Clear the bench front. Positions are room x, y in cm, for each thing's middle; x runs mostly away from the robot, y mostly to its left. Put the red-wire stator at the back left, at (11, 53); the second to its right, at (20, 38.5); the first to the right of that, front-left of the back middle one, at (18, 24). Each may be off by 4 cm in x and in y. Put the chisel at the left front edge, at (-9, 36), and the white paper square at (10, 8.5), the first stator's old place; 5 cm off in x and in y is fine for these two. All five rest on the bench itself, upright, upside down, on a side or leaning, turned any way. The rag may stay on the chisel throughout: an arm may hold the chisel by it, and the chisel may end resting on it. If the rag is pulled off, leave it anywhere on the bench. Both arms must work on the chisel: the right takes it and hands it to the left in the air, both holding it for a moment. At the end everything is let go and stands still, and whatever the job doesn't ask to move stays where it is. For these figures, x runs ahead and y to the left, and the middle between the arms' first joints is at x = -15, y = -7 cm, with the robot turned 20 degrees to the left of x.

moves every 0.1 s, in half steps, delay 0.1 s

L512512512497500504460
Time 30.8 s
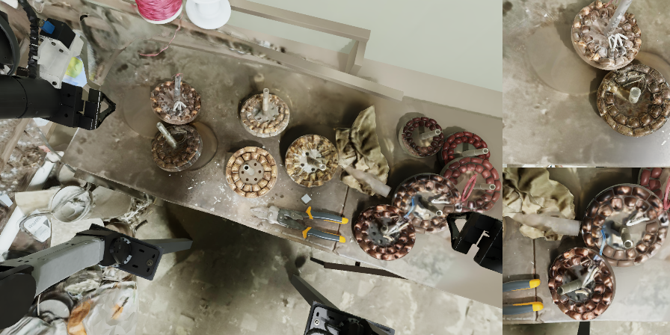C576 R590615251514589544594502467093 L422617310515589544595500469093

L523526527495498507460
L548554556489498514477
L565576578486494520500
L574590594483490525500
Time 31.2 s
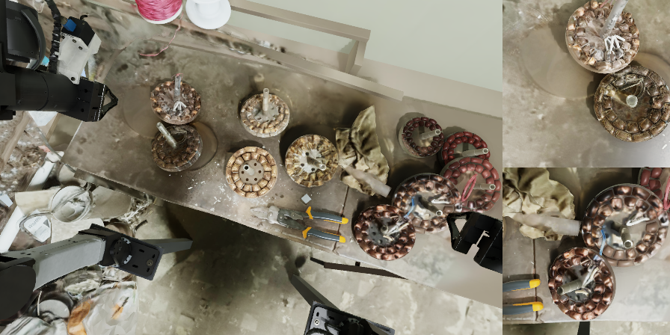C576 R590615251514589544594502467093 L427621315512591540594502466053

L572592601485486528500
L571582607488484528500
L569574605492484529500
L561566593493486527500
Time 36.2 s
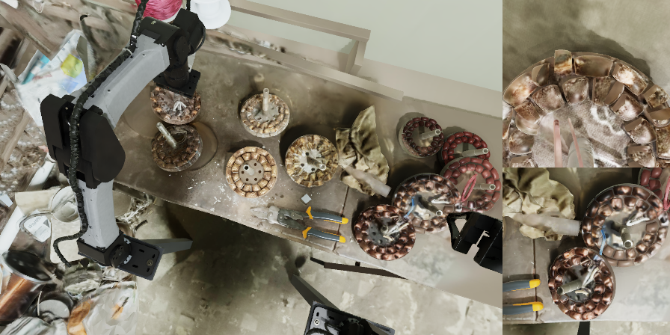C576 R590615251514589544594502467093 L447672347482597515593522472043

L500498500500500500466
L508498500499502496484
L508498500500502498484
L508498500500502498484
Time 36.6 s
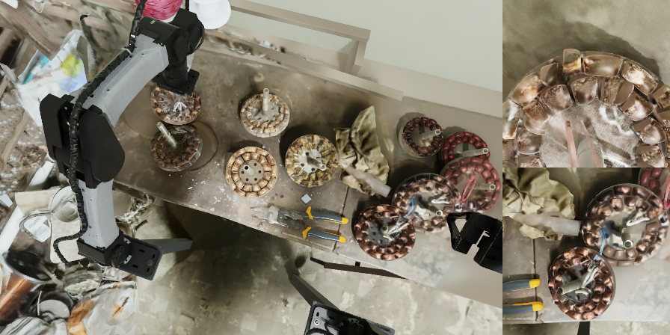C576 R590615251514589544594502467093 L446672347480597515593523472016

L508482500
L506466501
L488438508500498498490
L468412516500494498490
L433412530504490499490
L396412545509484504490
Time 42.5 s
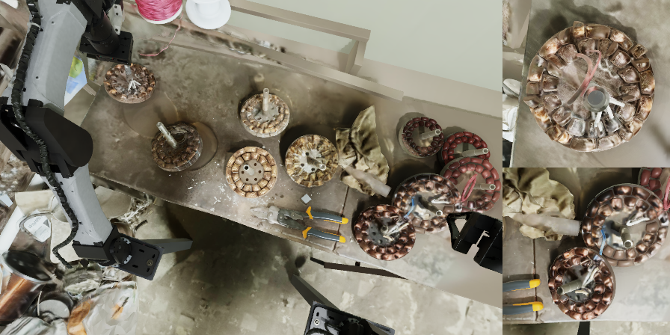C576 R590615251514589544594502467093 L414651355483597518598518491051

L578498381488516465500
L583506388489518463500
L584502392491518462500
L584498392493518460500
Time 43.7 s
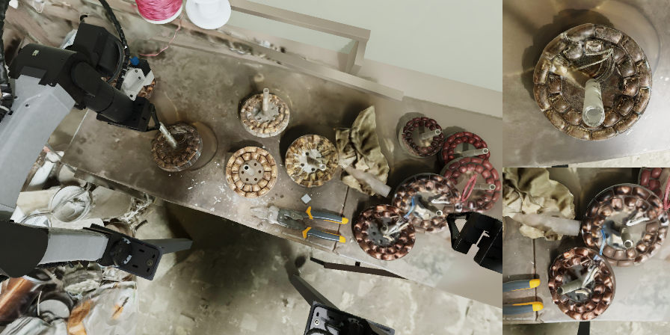C576 R590615251514589544594502467093 L437649312522597506594481472051

L506504503
L506504503
L504504501
L504504501
L502504500
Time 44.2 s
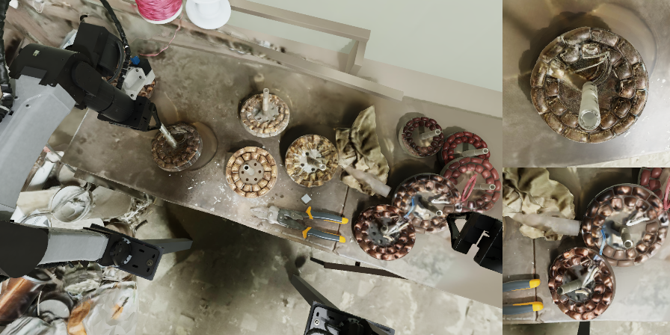C576 R590615251514589544594502467093 L438649312523597506594480472051

hold
hold
hold
hold
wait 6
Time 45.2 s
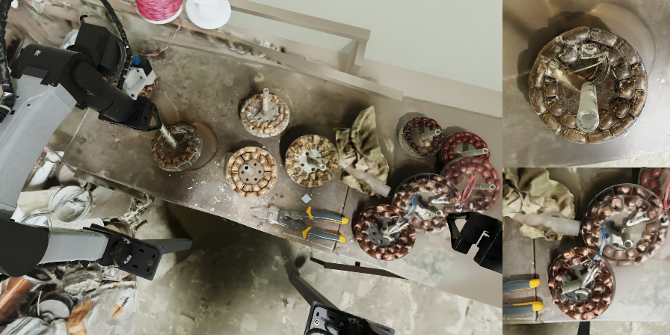C576 R590615251514589544594502467093 L438650312523597506594479472051

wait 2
L504516501
L508532502
L516562503
L521578508502500498500
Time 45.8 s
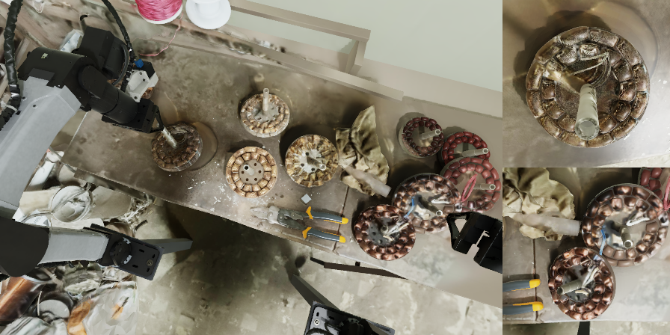C576 R590615251514589544594502467093 L439653312523597505594479472051

L524584515
L524580521507500497500
L520558524509498496500
L516542523509498496500
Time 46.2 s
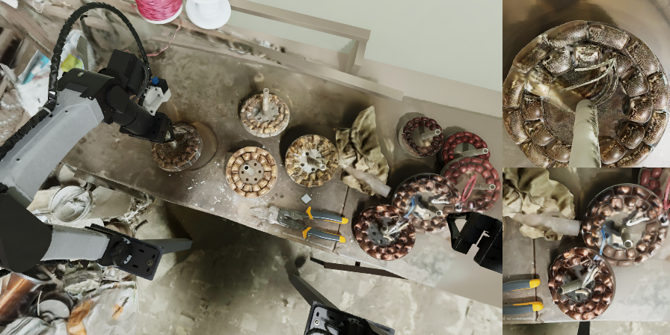C576 R590615251514589544594502467093 L442667310523597502593479471051

L510518520509498496500
L509506516507500497500
L506500511
L503500507
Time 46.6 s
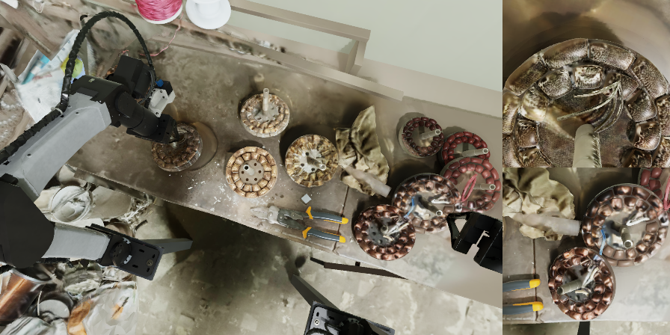C576 R590615251514589544594502467093 L443671312524597504593479471051

L501500504
hold
hold
L500500502500500498460
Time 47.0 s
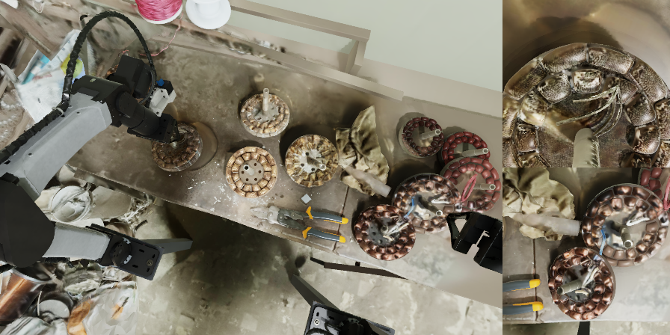C576 R590615251514589544594502467093 L444671313524597505593479471051

L500500500500500498460
L500500500500500500467
L500500500500500500484
L500500500500500498484
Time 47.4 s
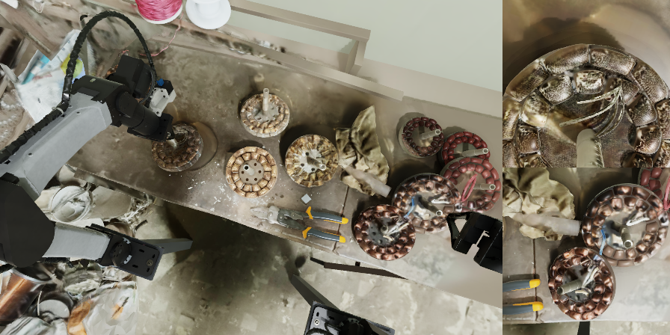C576 R590615251514589544594502467093 L444671313524597505593479471016

L500498500500500500484
L500484500
L502468498
L503442517
L504414533502498498490
L506412573505496497490
L514412609514496492490
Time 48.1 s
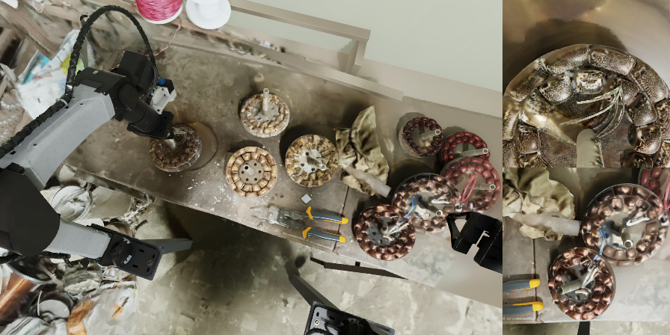C576 R590615251514589544594502467093 L443670313520598498594480473016

L519424636518496489490
L517434646520496490490
L514436641518496489490
L512432629514496490490
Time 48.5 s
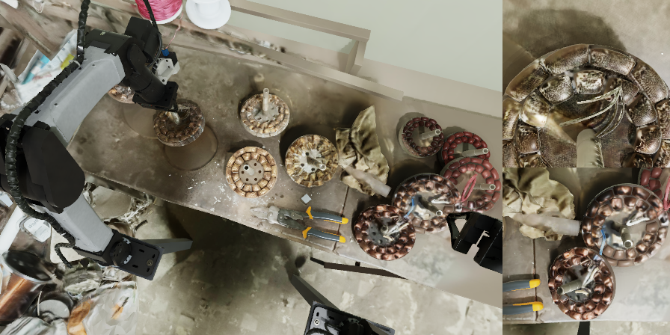C576 R590615251514589544594502467093 L445669334520598500595480475016

L510426616512496492490
L508422605512496492490
L507428581514498492490
L503440558512498492490
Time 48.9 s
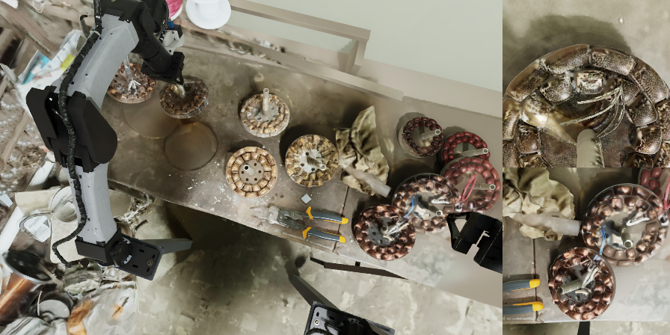C576 R590615251514589544594502467093 L448671354521598502595480477016

L498452522507500493490
L495462503505500493490
L496468497507500493490
L496476497507500493490
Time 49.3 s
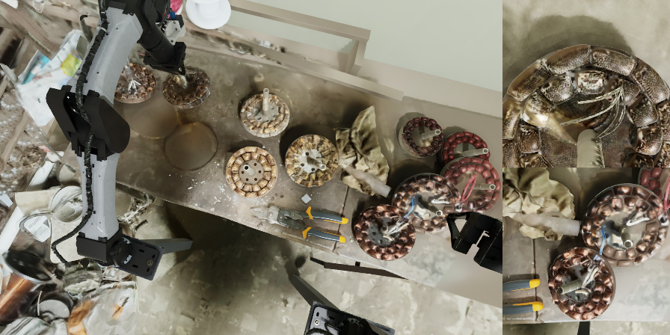C576 R590615251514589544594502467093 L448671360522598504595480478016

L498482500507502495490
L498488500507502497490
L498494500505502497490
L498500500
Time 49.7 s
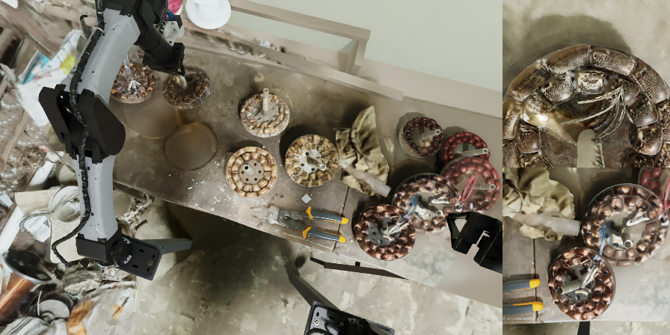C576 R590615251514589544594502467093 L448671360523597505595479478016

hold
hold
hold
hold
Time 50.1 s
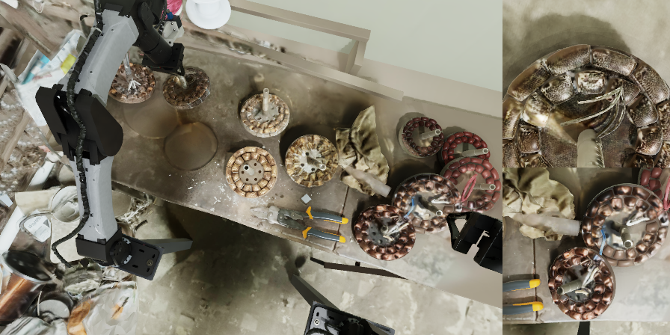C576 R590615251514589544594502467093 L448671359524597506595478478016

hold
L500500500502502500536
L500500500502502500536
L498498500502500500529
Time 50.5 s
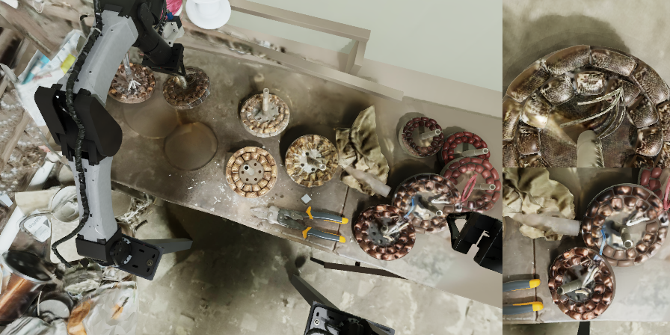C576 R590615251514589544594502467093 L448672359524597506595478477036

L499488504
L498486502
L498486502
L498486502
L494466497
L493444495508498500500
L486398487515500499500
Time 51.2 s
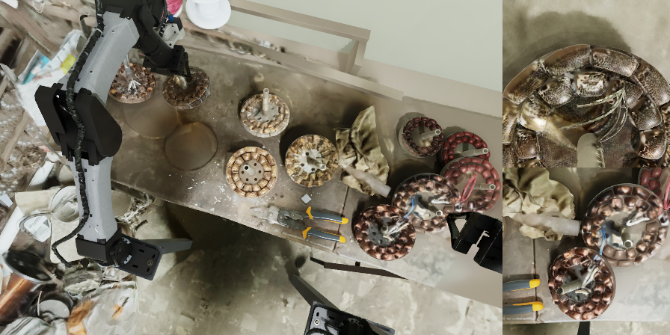C576 R590615251514589544594502467093 L448672359525597506595477477051

L482362478519500498500
L507372442518510501500
L533400413513520507500
L563452384506528513500
